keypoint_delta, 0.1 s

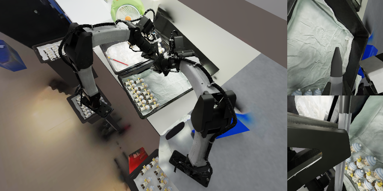R 53 555 450, -61 71 35, 61 71 -36, 4. L 88 546 507, 70 69 -17, 61 -71 -35, 15. Camera 721, 0 90 45, 100 0 0

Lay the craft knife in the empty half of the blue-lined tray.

R499500500506507497501500500 L500500500513485493487515507
